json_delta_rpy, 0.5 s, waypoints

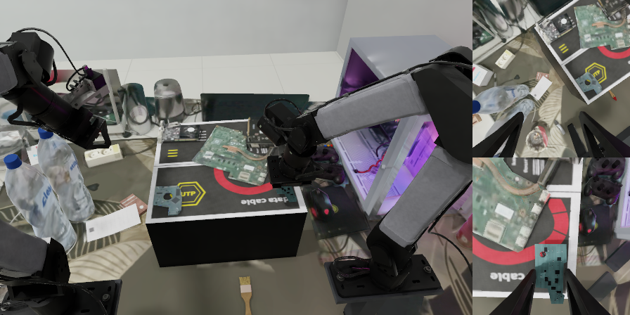R 245 -161 246, 34 1 -94, 2 -100 0, 44. L 292 274 386, 38 -26 -89, -57 -82 0, 86. Camera -266 8 820, 73 -7 -68, -9 -100 0

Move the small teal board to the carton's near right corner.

{"right": {"position": {"x": -5.8, "y": -7.4, "z": -21.5}, "rotation": {"roll": -0.1, "pitch": 0.2, "yaw": -0.4}, "grip": 0.42}, "left": {"position": {"x": -0.1, "y": 0.1, "z": -0.1}, "grip": 0.94}}
